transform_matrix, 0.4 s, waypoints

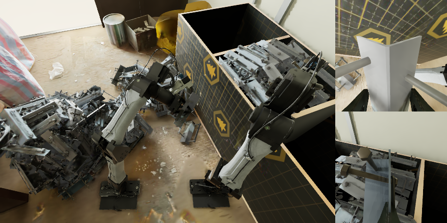R 190 -415 573, 64 -74 -20, -75 -66 4, 2. L 242 -95 378, -16 -83 -53, -81 -20 56, 56. Camera -166 0 964, 56 -2 -83, -2 -100 1
right matrix: 0.161 -0.751 0.641 0.190 -0.128 -0.659 -0.741 -0.415 0.979 0.037 -0.202 0.573; gripper: 0.002
left matrix: 0.570 -0.806 -0.160 0.242 -0.515 -0.199 -0.834 -0.095 0.640 0.557 -0.529 0.378; gripper: 0.056

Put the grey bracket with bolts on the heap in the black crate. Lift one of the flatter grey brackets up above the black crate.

right matrix: 0.265 -0.704 0.659 0.214 -0.259 -0.710 -0.655 -0.419 0.929 0.003 -0.370 0.530; gripper: 0.000
left matrix: 0.863 -0.499 -0.077 0.290 -0.273 -0.332 -0.903 -0.114 0.425 0.800 -0.423 0.392; gripper: 0.015
